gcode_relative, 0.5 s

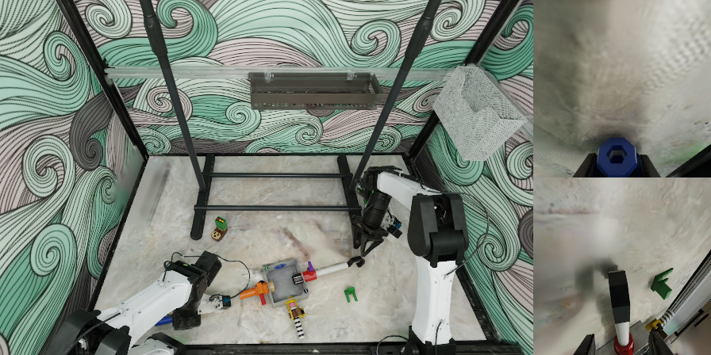R 292 -230 64, -57 25 -78, -82 -19 54, 36. L 117 297 20, -8 29 -95, -98 -21 2, 30. Camera -52 74 844, 63 -1 -78, -1 -100 1

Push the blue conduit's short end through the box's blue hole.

T1 G91 G1 X0.0 Y0.0 Z0.0 A0.0 B0.0 C0.0 S35.8
T2 G91 G1 X0.0 Y-0.2 Z0.0 A0.0 B-0.4 C0.3 S51.8
